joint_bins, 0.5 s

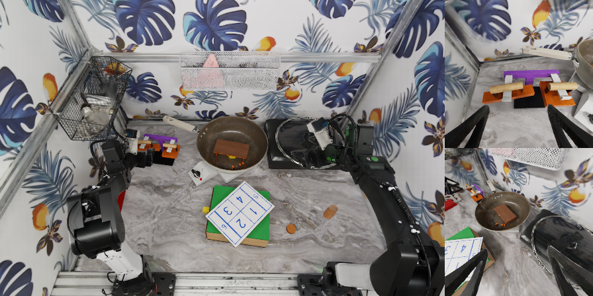R joints -2 77 70 -31 -36 -25, 382 -227 283, 66 56 -50, 64 -77 0, 93. L joints 21 96 53 15 24 13, 467 377 154, 89 -15 -44, -17 -99 0, 87. Camera -122 54 902, 62 0 -78, 0 -100 1

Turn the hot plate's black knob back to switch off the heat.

128 128 128 128 128 128 254 124 117 109 113 164 166 210
